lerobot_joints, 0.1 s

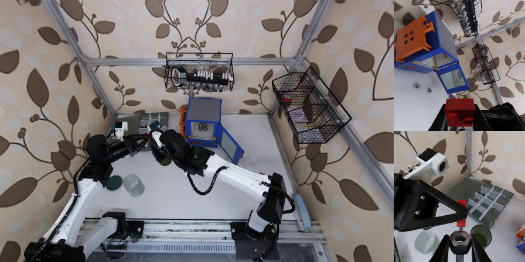R joints 62 94 91 -20 11 10, 265 127 333, 59 72 -37, 74 -66 -9, 26. L joints -3 54 46 -2 48 -60, 295 166 322, 62 -78 -11, -24 -32 92, 28. Camera -127 -61 895, 63 2 -78, 1 -100 -2
{"right_j1.pos": 62.0, "right_j2.pos": 94.4, "right_j3.pos": 91.2, "right_j4.pos": -19.7, "right_j5.pos": 10.9, "right_j6.pos": 10.1, "right_grip.pos": 28, "left_j1.pos": -2.9, "left_j2.pos": 54.4, "left_j3.pos": 46.0, "left_j4.pos": -1.9, "left_j5.pos": 47.6, "left_j6.pos": -59.7, "left_grip.pos": 30}

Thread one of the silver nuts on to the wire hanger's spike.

{"right_j1.pos": 62.3, "right_j2.pos": 93.1, "right_j3.pos": 88.0, "right_j4.pos": -17.8, "right_j5.pos": 11.2, "right_j6.pos": 10.2, "right_grip.pos": 0, "left_j1.pos": -2.9, "left_j2.pos": 54.4, "left_j3.pos": 46.0, "left_j4.pos": -1.9, "left_j5.pos": 47.6, "left_j6.pos": -59.7, "left_grip.pos": 0}
